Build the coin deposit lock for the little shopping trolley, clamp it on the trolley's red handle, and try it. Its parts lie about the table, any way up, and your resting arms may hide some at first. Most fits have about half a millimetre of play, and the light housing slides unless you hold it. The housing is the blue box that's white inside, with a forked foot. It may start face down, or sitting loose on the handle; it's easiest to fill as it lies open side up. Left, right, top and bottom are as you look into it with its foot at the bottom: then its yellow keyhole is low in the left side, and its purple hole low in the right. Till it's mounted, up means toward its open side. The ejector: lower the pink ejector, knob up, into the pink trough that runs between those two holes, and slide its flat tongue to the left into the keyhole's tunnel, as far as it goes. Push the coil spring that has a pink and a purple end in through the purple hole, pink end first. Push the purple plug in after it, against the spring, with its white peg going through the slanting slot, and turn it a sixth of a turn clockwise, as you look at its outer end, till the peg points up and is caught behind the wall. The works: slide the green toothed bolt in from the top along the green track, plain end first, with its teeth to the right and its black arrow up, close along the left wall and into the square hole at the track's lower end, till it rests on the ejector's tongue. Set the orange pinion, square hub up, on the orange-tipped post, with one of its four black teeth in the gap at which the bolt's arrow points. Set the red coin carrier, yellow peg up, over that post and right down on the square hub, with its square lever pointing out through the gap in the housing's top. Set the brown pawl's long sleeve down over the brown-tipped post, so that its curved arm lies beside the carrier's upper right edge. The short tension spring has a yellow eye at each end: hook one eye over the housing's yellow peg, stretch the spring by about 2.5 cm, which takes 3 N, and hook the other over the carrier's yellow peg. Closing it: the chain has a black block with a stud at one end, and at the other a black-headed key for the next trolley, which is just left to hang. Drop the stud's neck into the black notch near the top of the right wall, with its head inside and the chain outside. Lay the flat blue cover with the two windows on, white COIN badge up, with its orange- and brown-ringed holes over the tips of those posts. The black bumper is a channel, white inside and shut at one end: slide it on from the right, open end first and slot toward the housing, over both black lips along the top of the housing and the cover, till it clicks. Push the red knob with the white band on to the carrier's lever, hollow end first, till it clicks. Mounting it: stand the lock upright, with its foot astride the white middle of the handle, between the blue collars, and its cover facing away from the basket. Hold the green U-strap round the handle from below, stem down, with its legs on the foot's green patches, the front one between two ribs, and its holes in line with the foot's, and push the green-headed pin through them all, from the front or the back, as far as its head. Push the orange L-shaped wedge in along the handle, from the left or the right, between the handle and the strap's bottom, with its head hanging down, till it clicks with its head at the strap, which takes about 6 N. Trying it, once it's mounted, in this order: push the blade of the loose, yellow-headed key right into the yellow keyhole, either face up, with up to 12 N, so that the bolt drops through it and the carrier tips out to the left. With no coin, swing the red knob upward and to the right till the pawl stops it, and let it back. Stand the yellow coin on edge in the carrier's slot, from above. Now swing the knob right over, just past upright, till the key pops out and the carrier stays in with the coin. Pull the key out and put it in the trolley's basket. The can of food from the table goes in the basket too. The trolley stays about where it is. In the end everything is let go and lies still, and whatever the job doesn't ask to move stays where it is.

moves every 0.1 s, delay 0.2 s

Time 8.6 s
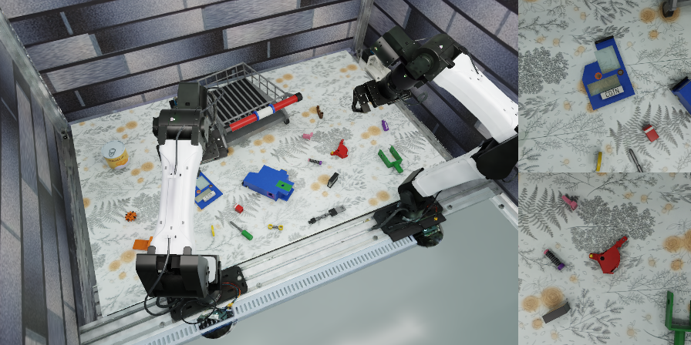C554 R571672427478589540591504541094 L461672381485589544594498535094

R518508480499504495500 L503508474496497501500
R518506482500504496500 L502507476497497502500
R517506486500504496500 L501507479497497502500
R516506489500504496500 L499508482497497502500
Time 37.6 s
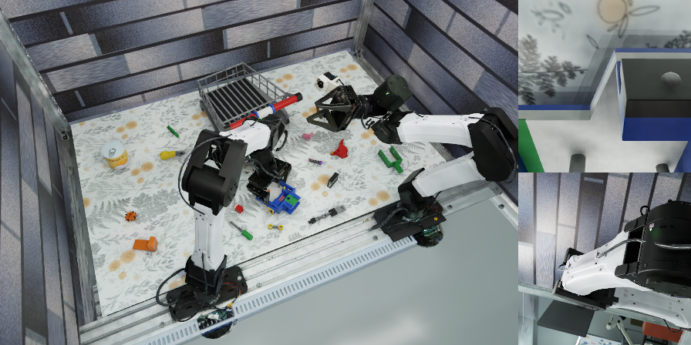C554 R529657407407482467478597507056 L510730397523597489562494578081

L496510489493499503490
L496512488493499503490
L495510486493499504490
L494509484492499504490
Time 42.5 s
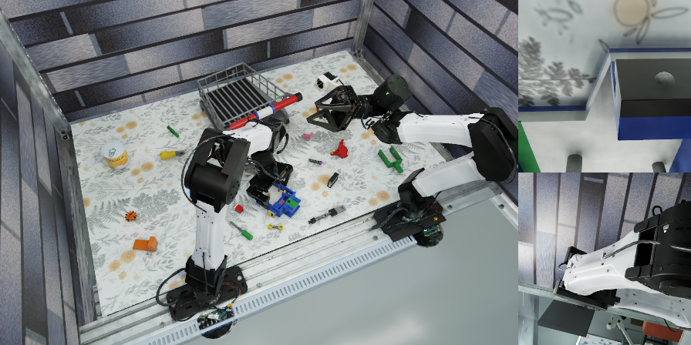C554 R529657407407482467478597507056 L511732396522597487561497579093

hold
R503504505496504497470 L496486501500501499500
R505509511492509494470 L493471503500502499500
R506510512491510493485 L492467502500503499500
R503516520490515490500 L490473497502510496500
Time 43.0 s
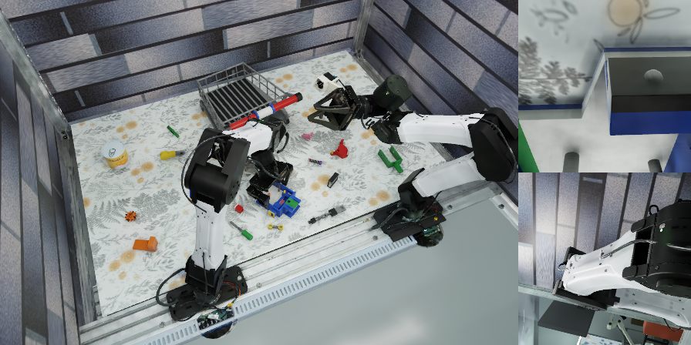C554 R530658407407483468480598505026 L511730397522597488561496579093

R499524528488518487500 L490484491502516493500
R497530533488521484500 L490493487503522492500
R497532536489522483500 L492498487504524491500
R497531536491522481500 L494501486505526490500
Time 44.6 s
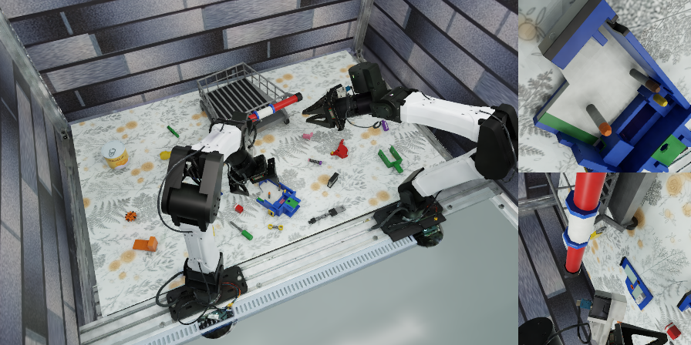C554 R530690435418553522547584472026 L501721394545590498589456504093

R515530515502505471500 L501501496519525489500
R517528515502504470500 L501501497520524489500
R518527513502503470500 L501501496520524490500
R519525512502502470500 L502501497521524490500
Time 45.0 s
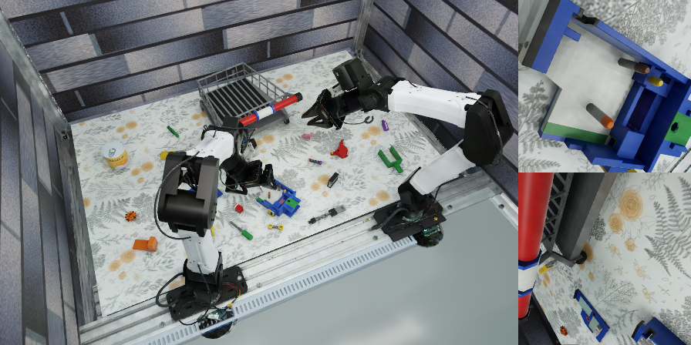C554 R532699440436573526566569469026 L499721393551586502584451477093

R520524511502501470500 L502501497521524490500
R520523511501500469500 L502501497522523491500
R521521511501499469500 L502501496522523491500
R521519511501497469500 L502500497523522491500
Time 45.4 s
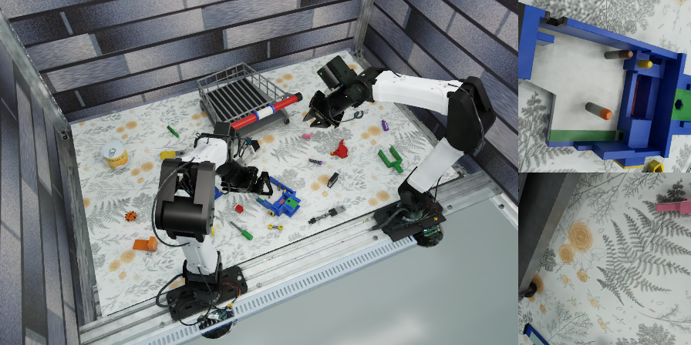C554 R535705444458587526581549468026 L497722392556582506574453452093

R522518510501496468500 L502500497524522491500
R520516511500495468500 L502501497524522492500
R519514511500495468500 L503501496525522492500
R518520512500495472500 L503500497524521493500
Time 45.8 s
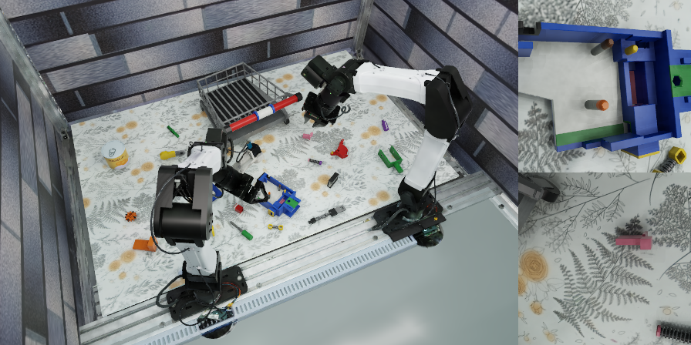C554 R537711449481595525592526470026 L496723391561578511561462431093

R517525510500496477500 L503500497522518493500
R516526509500496482500 L504499498519516494500
R513517506500497487500 L505499498514512494500
R510506504501498491500 L505500497515513494500
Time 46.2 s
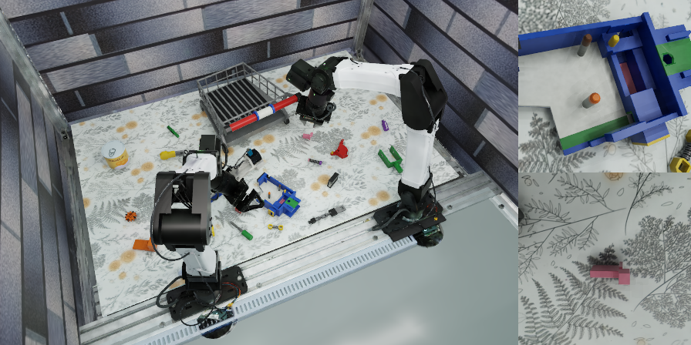C554 R539718452500597523596507474026 L494724391565574516548476415093

R508499504502499494500 L503501496518515494500
R508498503502499495500 L502502494522516494500
R508499502501499495500 L502501494524518494500
R508499501501499495500 L503501494526518495500
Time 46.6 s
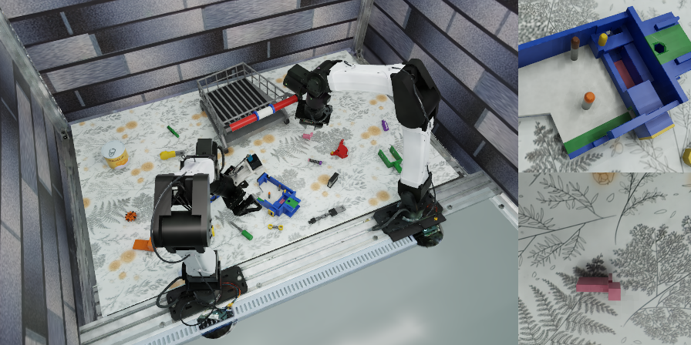C554 R539720453502597524597504475026 L493725390567572519538489408093

R507500501501500496500 L503501496527519495500
R505500500500500497500 L503502495527518496500
R503500500 L503502495527518496500
L504500496521514496500
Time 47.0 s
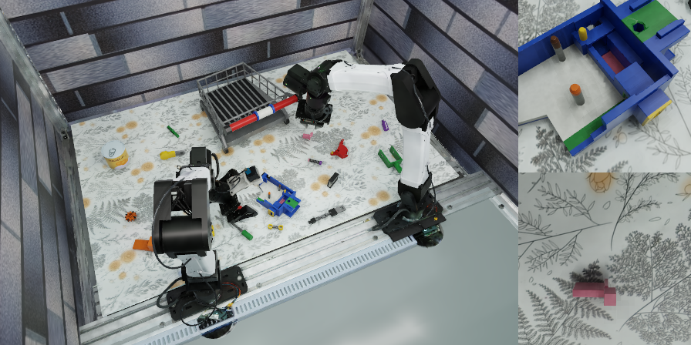C554 R540720454505597525597502476026 L492727389570567524523510403093

L505500497519513495500
L505501497518511495500
L504504495517511496500
L504504494513509496500
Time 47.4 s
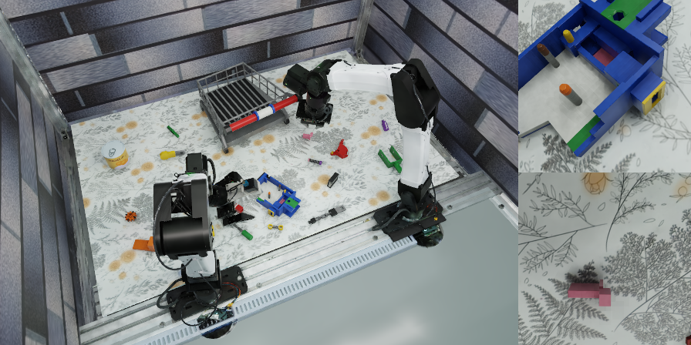C554 R541720454506597525597500476026 L492728389573563528512528405093

L505501496510507495500
L506500496506505494500
L506500495502504494500
L506500494500503494500
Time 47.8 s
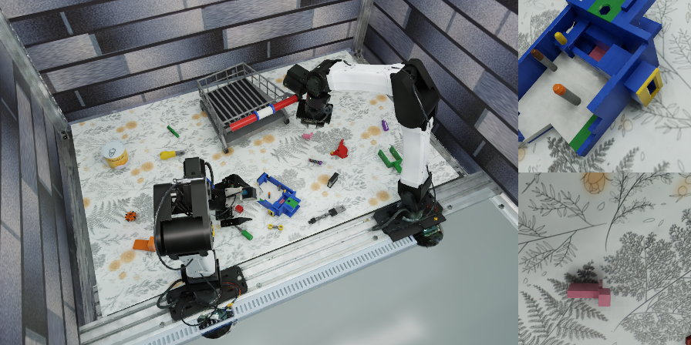C554 R541720454506597525597500476026 L491729389574560530506539408093

L506501494499502494500
L506500494499502494500
L505501494499501495500
L503500496499501496500
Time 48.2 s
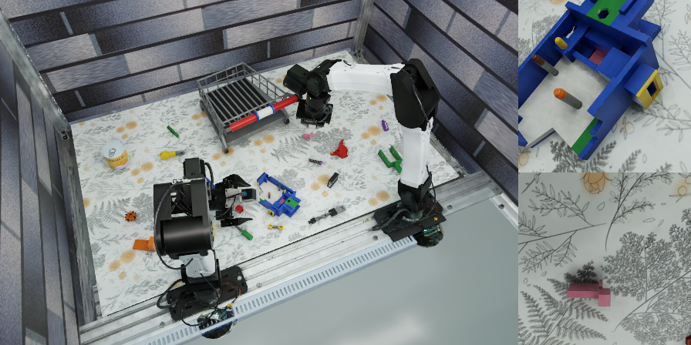C554 R541720454506597525597500476026 L492729388575559530505540408093

L502500498
hold
hold
hold
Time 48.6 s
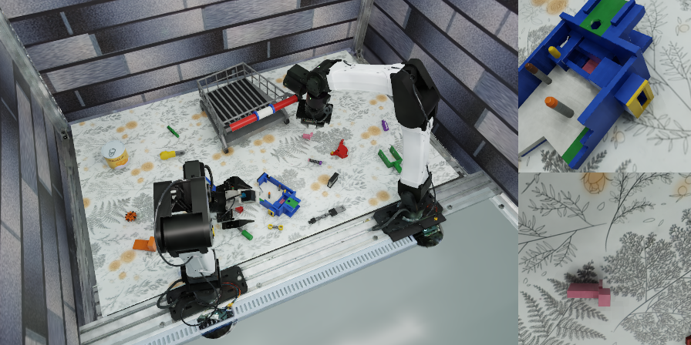C554 R541720454506597525597500476026 L493729387578556529506539408093

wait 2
R499510503501500501500
R498518507
R498523508502499501500
R499524508
R500517507
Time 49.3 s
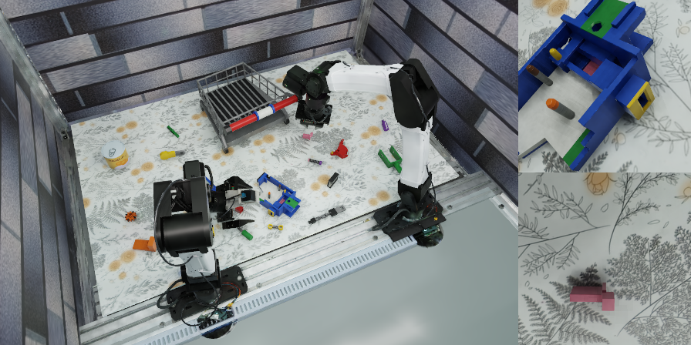C554 R540723455506597525597501476026 L493729387578556529506539408093

R501512506
R503512504
R505513501500500499500
R506513501
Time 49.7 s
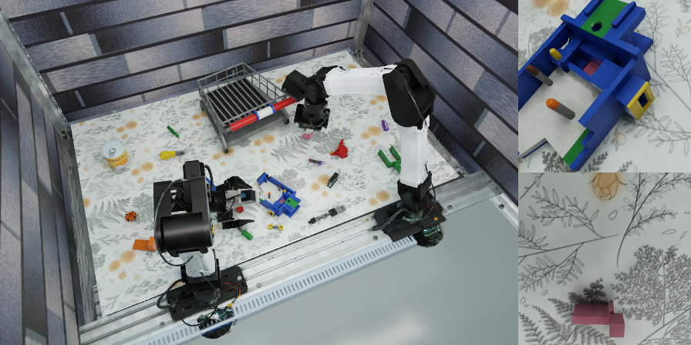C554 R540727456505596526597502477026 L493729387578556529506539408093

R506513501499501499500
R507513500498501498500
R506512500
R505509499
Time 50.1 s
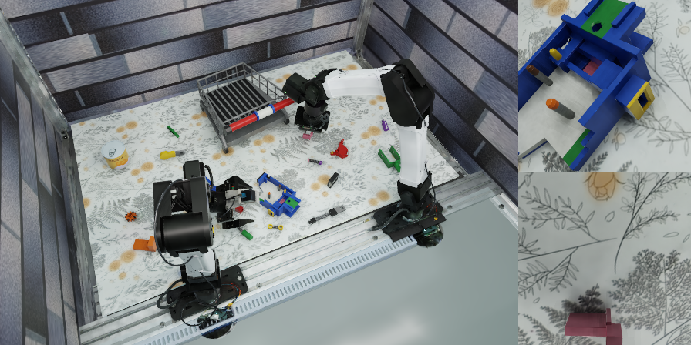C554 R540730456506596526597501476026 L493729387578556529506539408093

R504506499
R503504500
R504504499
R504504499
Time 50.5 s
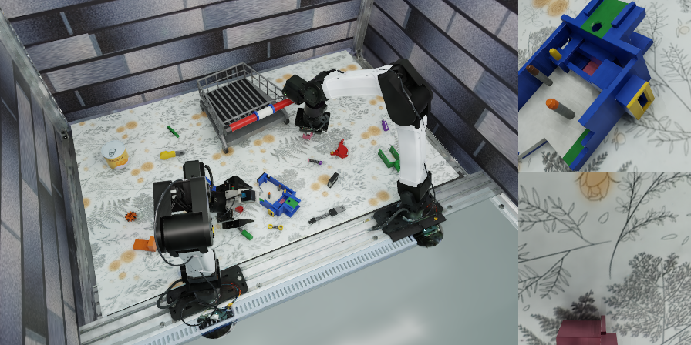C554 R541731456507597525597500476026 L493729387578556529506539408093

R503504499
R502502499
R500500500
hold
hold
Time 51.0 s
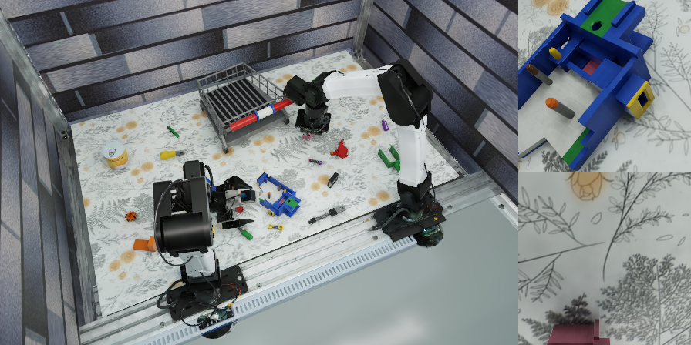C554 R542732456507597525597499476026 L493729387578556529506539408093

hold
R500499500500500501480
R500499500500500501480
R500499500500500500490
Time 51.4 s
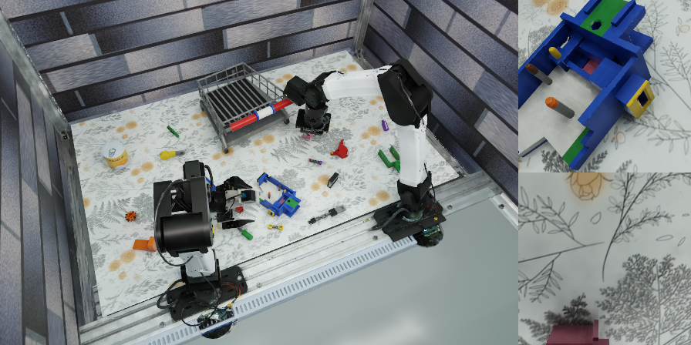C554 R542732456507597525597499476016 L493729387578556529506539408093

hold
hold
hold
hold
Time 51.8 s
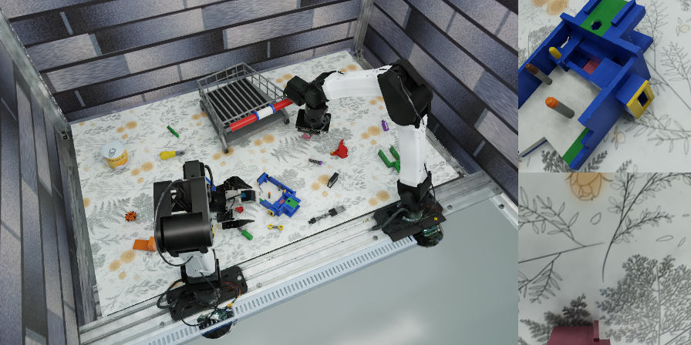C554 R542732456507597524597499476008 L493729387578556529506539408093

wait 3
R501479497500499500500
R502460495500498500500
R502447479501491501500
R501440464502484502500
R500452453501480501500
R497469448499477498500
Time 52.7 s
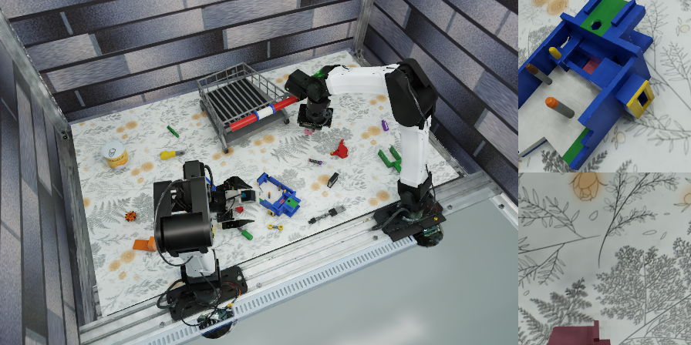C554 R542720453504596527598501481008 L493729387578556529506539408093

R498487457497481496500
R496493460497481496500
R493491459498480498500
R493490464499482499500
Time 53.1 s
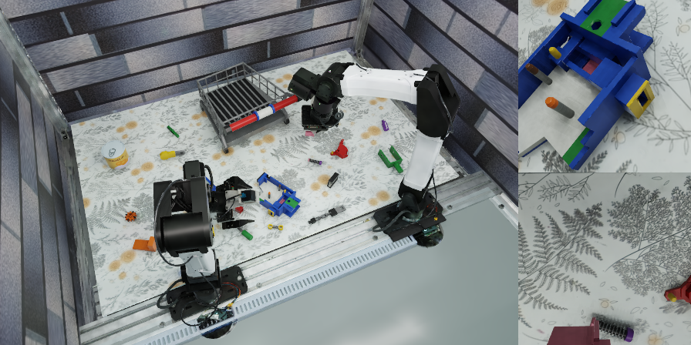C554 R541712439500597526600500502008 L493729387578556529506539408093

R491489463500481500500
R490491462500480500500
R491495467500483500500
R489496465500481500500
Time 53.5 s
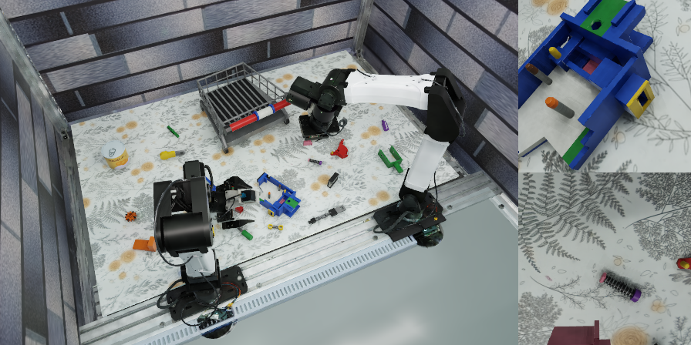C554 R538709428495597525598499522008 L493729387578556529506539408093

R488497464500480500500
R490497470500483500500
R487499467500482501500
R485500466500480501500
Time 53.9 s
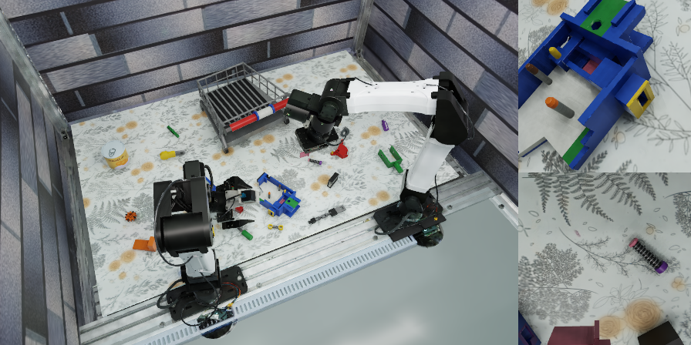C554 R534708417491597523591499541008 L493729387578556529506539408093

R487501472500484501500
R482503469500481502500
R479507468500480502500
R482507474501483502500
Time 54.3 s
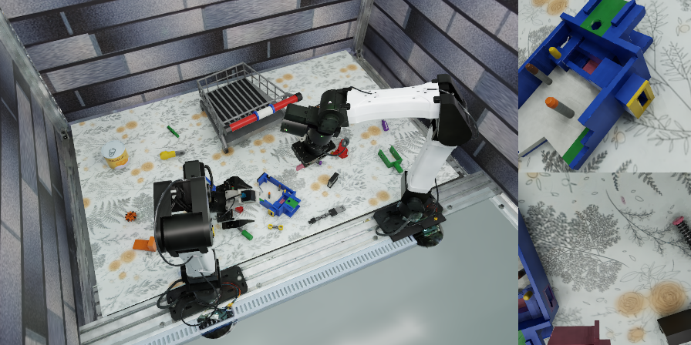C554 R530709408488597521583498556008 L493729387578556529506539408093

R478514475500484502500
R477520481500486501500
R476523483500486501500
R477521483500487501500
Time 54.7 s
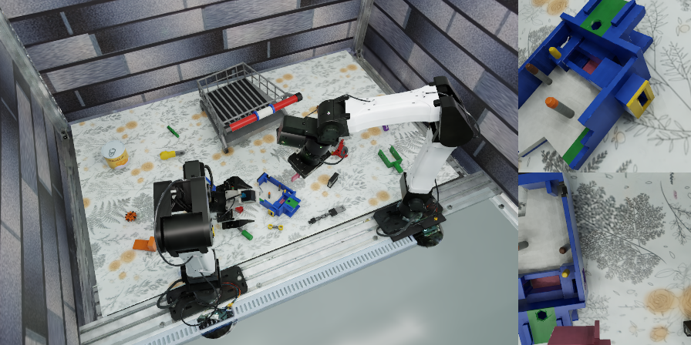C554 R525711401483597519573499569008 L493729387578556529506539408093

R482518488500491502500
R486516492500494502500
R490515494500496502500
R492514495500497502500
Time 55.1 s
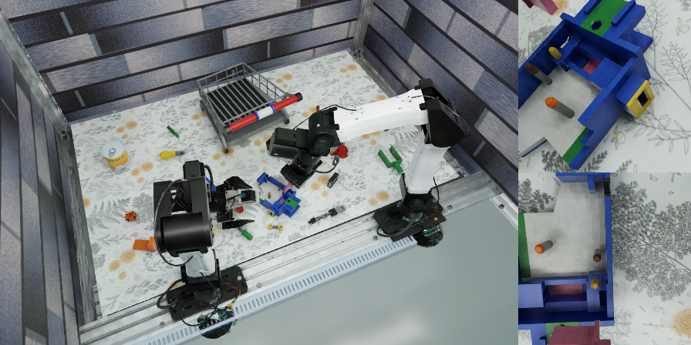C554 R521717397482597517566499575008 L493729387578556529506539408093

R492513494500497502500
R492513495
R492513495
R493512495
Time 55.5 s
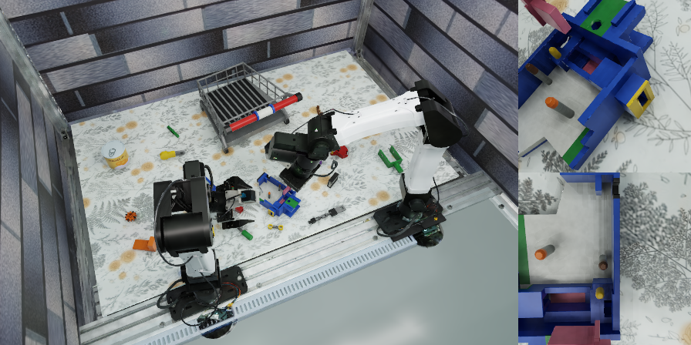C554 R520720397481597517565499576008 L493729387578556529506539408093

R494510495
R494507495
R495505495
R496505495
